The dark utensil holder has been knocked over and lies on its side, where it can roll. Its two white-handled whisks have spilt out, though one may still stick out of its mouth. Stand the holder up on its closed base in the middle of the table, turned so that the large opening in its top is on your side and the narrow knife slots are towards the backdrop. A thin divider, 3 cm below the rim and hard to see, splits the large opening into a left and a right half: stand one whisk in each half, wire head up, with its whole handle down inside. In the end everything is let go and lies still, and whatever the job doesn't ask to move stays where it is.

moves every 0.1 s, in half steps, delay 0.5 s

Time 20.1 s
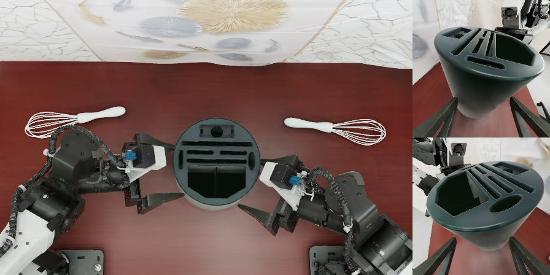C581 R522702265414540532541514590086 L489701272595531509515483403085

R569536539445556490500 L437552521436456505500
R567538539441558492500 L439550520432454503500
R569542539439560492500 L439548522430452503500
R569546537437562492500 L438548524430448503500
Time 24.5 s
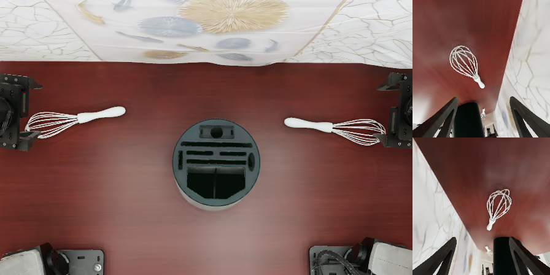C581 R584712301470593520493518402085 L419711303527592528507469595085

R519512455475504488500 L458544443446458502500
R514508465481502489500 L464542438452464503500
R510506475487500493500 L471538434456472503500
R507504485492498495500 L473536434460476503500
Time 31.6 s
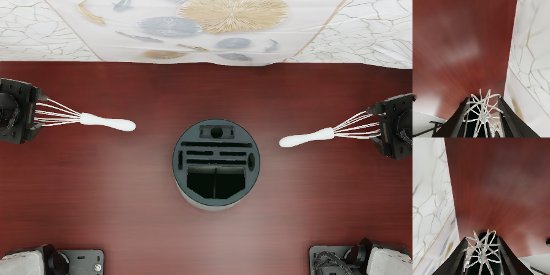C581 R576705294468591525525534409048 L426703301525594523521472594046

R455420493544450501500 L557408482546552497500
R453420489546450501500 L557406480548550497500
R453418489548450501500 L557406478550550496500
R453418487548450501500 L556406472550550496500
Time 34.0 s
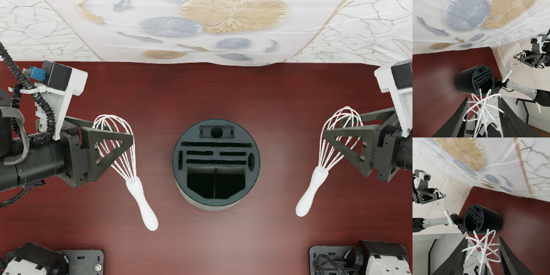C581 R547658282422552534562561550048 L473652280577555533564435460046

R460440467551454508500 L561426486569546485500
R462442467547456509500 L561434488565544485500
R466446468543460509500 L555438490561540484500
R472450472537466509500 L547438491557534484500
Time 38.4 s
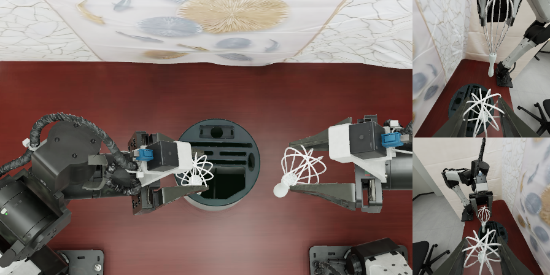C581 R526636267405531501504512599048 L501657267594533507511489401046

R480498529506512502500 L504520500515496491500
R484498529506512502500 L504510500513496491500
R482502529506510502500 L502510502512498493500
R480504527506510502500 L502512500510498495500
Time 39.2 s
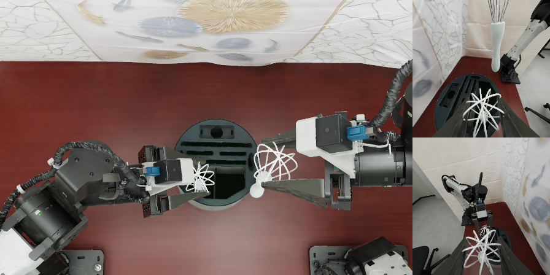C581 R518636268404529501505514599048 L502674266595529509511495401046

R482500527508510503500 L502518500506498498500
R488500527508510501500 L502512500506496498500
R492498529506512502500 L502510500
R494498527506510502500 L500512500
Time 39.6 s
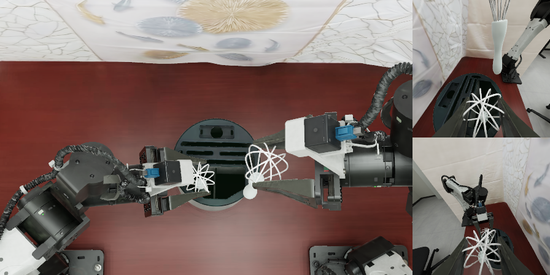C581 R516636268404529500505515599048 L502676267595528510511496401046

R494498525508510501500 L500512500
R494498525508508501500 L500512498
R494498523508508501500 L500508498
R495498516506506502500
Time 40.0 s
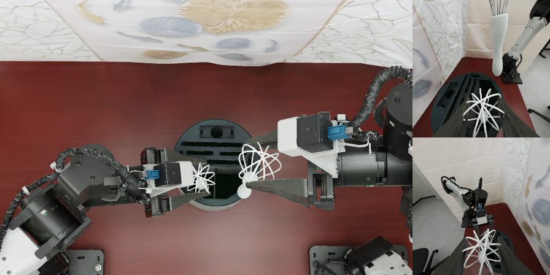C581 R514636268404529501505515599048 L503677266596527510511497401046

R497500510
R498500506
hold
hold
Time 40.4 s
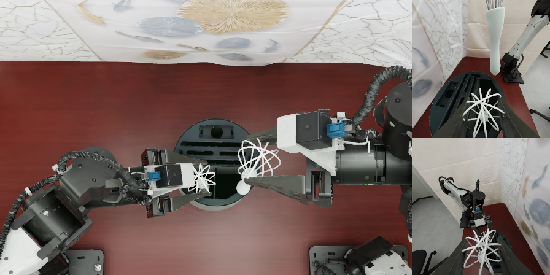C581 R514636270404529503508514599048 L503679266596527511512498401046

hold
hold
R494510496
R488522495
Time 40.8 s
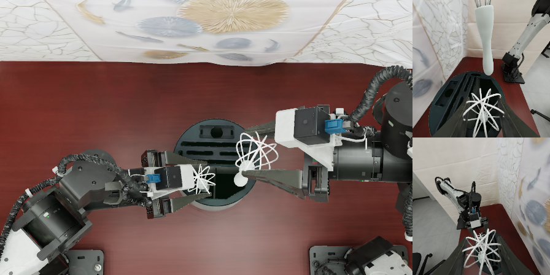C581 R513636271404528506510512599048 L503679266596527512513499401046

R481532493502500500500
R480530495506500502500
R488536495510502503500
R496544494512502505500
R501552492515504507500
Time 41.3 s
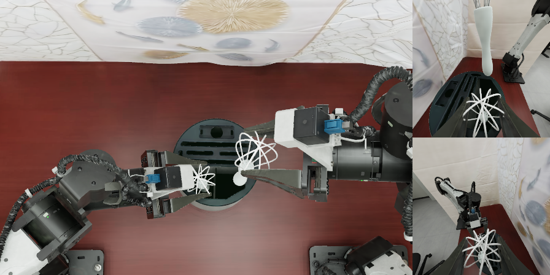C581 R513637271404528506509512599048 L503679266596527512513499401046

R501552492517502509500
R502556494517502511500
R500560498515502511500
R498548500513502511500
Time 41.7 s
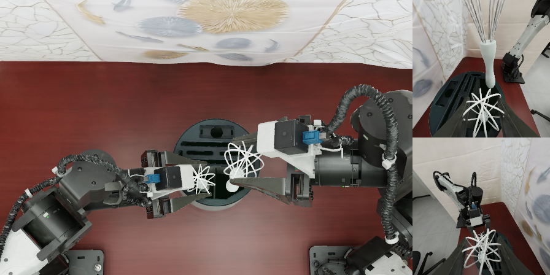C581 R510645269405529504508512599048 L503679266596527512513499401046

R498540502513502511500
R498530504513502511500
R498528502513502511500
R498522502511502509500
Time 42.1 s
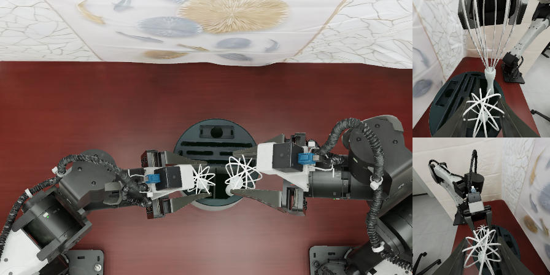C581 R511658267404528506509508599048 L503679266596527512513499401046

R498514502511502509500
R498508504509502507500
R496504504506500506500
R496506504506500504500
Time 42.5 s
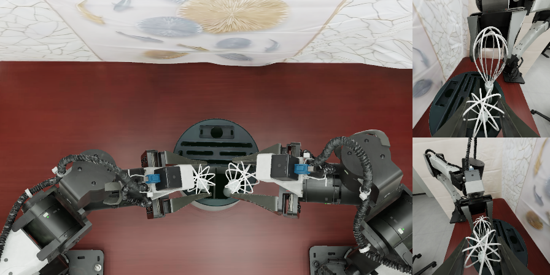C581 R511669266403525507509506599048 L503679266596527512513499401046

R496508502
R498514502
R498514502
R498508504
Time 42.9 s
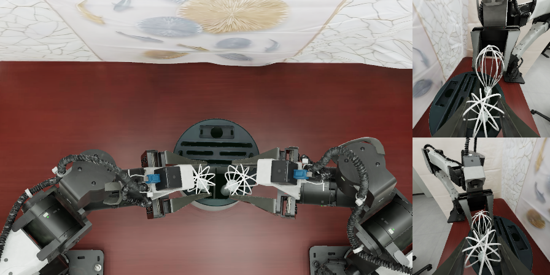C581 R511674266403522508509504599048 L503679266596527512513499401046

R498502504
hold
hold
hold
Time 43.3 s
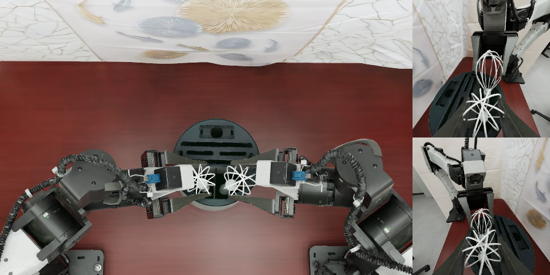C581 R511676266403522508509503600048 L503679266596527512513499401046

hold
hold
hold
hold
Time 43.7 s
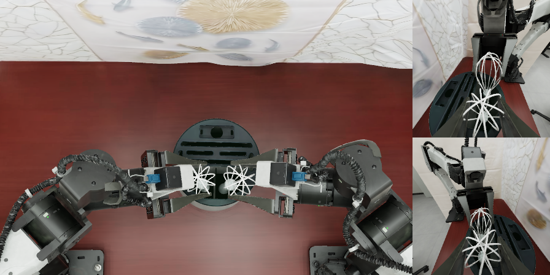C581 R511676266403521508509502600048 L503679266596527512513499401046

R494514500
R490524501
R492522501498500500523 L500500500500500500525
R494510502500502500523 L500500500500500500525
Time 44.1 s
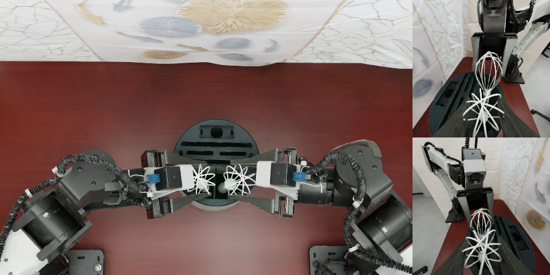C581 R511676266402520509509502600048 L503679266596527512513499401046

R498500502500502502515 L500500500500500500516
hold
R528488498 L474486498
R556478494 L449474494
R560476492 L445474492
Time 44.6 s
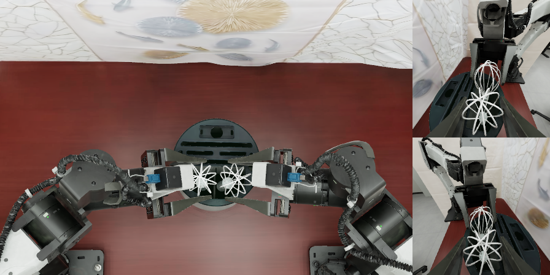C581 R510679266403521509509501600063 L503679266596527512513499401062

R563472481493500492500 L435478487495498508500
R562470476489502487500 L431484483489494515500
R552474476489502489500 L443486484489496513500
R548484475487512485508 L449490486487486517508
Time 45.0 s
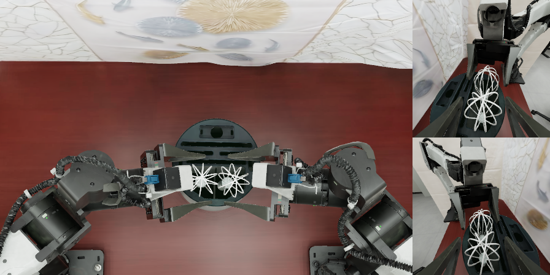C581 R511679267403520510511500599070 L501677266596526513513500401070

R544500475482518477508 L453504487481478521508
R557498482482532471511 L446506496480466526510
R567496489484542469507 L438502502480456527506
R576504491482544469509 L434506503478454528509
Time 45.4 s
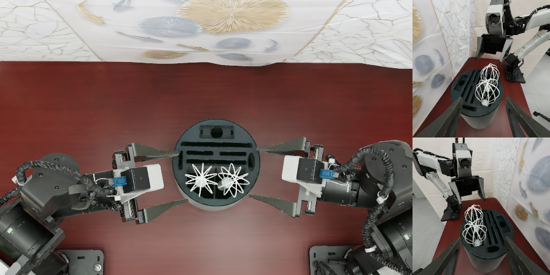C581 R521674269404521518519499598070 L491672267595526520520501402070

R574512491482542469506 L436512501478454528506
R565514489482536473500 L440518502480460526500
R553514486484528477505 L446518502481464521506
R547512485487524481505 L450514506485470517506
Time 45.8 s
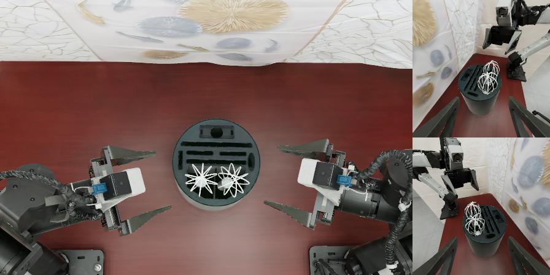C581 R528670267408530527529501596082 L484669265590532528530500405081

R539506485491518485500 L456510503487474513500
R535502483493516486500 L462504501489478511500
R531498484493514488500 L466500500491480509500
R529496484495512488500 L468498500493482509500
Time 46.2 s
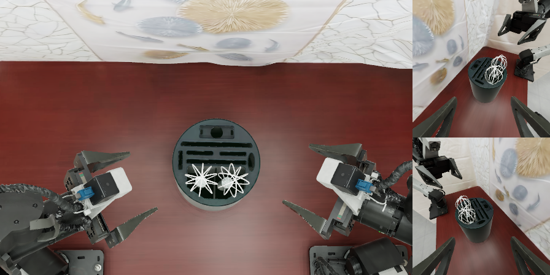C581 R537669268419541543547500588091 L477668265580542542547499412090

R529494486495512490500 L470498498493484509500
R527496486495510490500 L474498498492488507500
R519496485498506494500 L482498497494490504500
R513496483498502494500 L486498497494494504500
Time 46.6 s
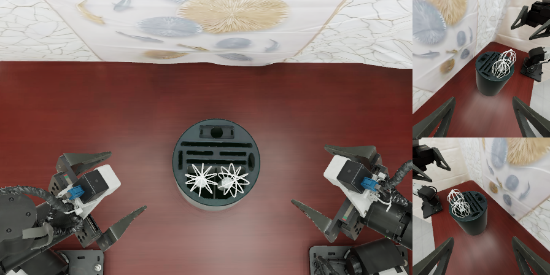C581 R541671267427548548555501583094 L472669265573547549557499418093

R509496483 L488498499496494502500
R509494485 L490496499496496502500
R509492485 L492496499496496502500
R507494487 L494496498
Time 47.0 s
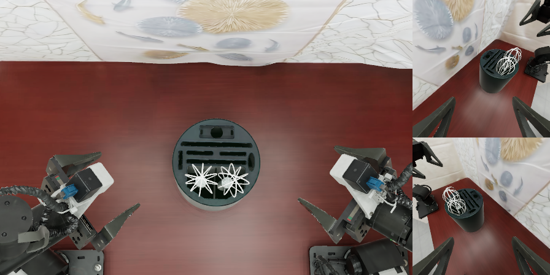C581 R544670267431551552560500580094 L469669266569550553561499421093

R503500490 L496500500
R499502492 L496504502
R500500494 L500504502
L500502502
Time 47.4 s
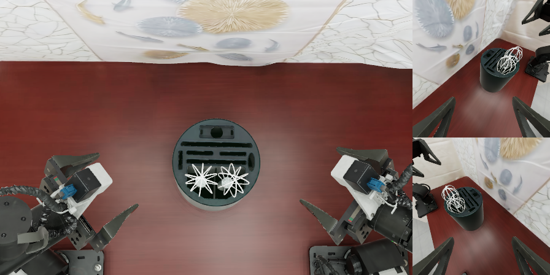C581 R545670267432552552560499580094 L468669265568551553562499421093

R498496498
R498496500
R498496500
hold
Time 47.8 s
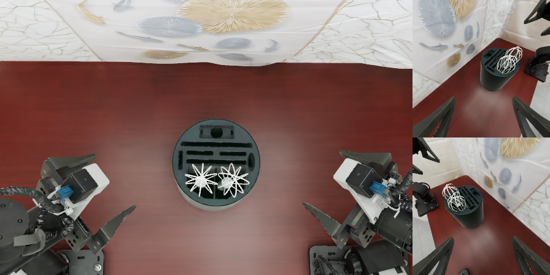C581 R546670266433553552561499579094 L467668265567552553563499422093

hold
hold
hold
hold
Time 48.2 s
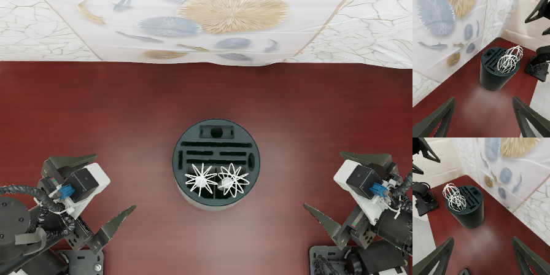C581 R546670265433553552561499580094 L467668265567552553563498422093

hold
hold
hold
hold
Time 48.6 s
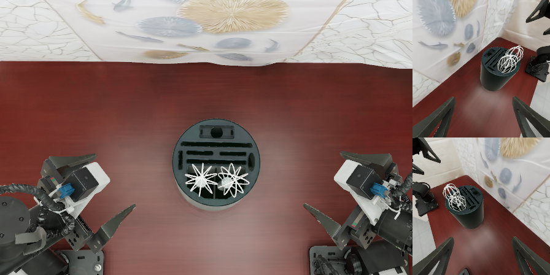C581 R546670265433553552561499579094 L467668265567552553563498422093

hold
hold
hold
hold
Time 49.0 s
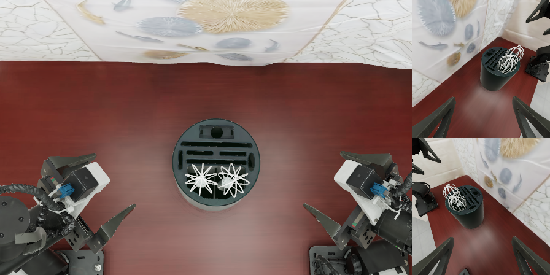C581 R546670265433553552561499580094 L467668265567552553563498422093

hold
hold
hold
hold
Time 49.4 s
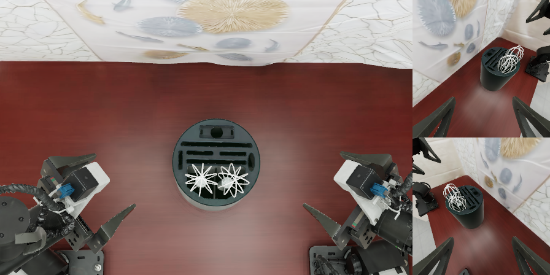C581 R546670265433553552561499580094 L467668265567552553563498422093

done
